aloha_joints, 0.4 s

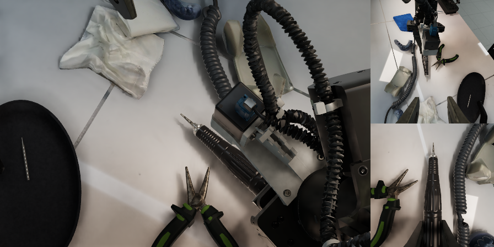R joints 45 95 41 -9 -12 -27, 222 -41 21, 18 46 -87, 96 -27 5, 22. L joints -14 113 91 -86 47 103, 275 112 157, -38 -66 -65, -91 39 14, 36. Camera -24 -77 753, 34 17 -93, 47 -88 1
[-0.250, 1.973, 1.585, -1.493, 0.825, 1.795, 0.38, 0.784, 1.663, 0.723, -0.153, -0.205, -0.479, 0.24]

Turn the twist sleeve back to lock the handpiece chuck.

[-0.250, 1.973, 1.585, -1.493, 0.825, 1.795, 0.38, 0.777, 1.675, 0.715, -0.130, -0.275, -0.481, 0.00]
